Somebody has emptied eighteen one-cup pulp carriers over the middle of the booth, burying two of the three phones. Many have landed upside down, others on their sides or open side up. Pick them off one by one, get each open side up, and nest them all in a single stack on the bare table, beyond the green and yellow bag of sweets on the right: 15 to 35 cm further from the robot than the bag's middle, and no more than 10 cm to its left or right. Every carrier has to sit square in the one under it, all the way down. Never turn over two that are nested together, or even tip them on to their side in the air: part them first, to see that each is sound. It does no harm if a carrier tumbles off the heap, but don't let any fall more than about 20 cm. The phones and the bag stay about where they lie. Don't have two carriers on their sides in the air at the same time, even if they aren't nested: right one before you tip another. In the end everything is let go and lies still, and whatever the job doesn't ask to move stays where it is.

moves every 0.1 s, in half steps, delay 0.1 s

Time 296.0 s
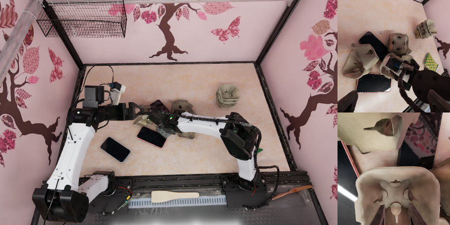C561 R498718351492591541565473571029 L465671348562564545578444473092

R502526504
R504524503496496502515
R504520500496496502515
R504516500496498502508
R503514501
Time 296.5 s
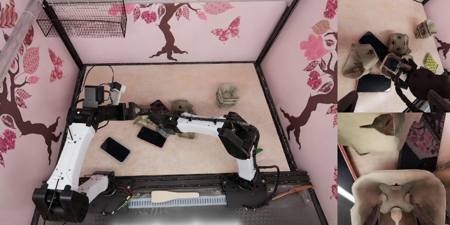C561 R498720351492591542565473571043 L465671348562564545578444473092

R503512501
R503512501
R502512499
R501510497
R499506498498498501524
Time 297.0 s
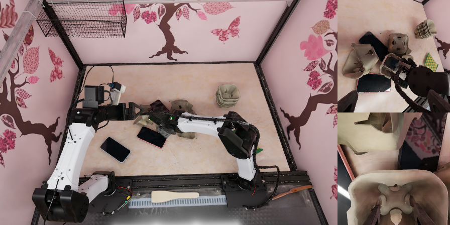C561 R498721351491591541565474572043 L465671348562564545578444473092

R499502498500498500524
R500500500500498500513
R500500500500500500512
R500500500500500500512
R500500500500500500512
